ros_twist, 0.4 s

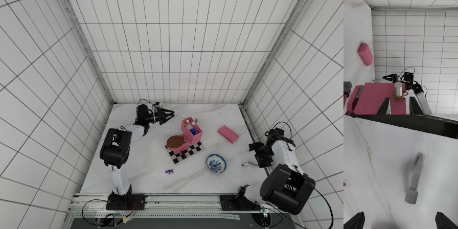R 214 -423 100, 15 -1 -99, -97 -18 -15, 86. L 436 57 229, 26 -97 -1, 1 0 100, 23. Camera -119 57 882, 64 1 -76, 0 -100 0

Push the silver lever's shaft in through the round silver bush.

right_twist: {linear: {x: -0.002, y: -0.036, z: -0.015}, angular: {x: 0.07, y: 0.12, z: -0.19}}
right_gripper: {position: 0.086}
left_twist: {linear: {x: 0.000, y: 0.000, z: 0.000}, angular: {x: 0.00, y: 0.00, z: 0.00}}
left_gripper: {position: 0.022}
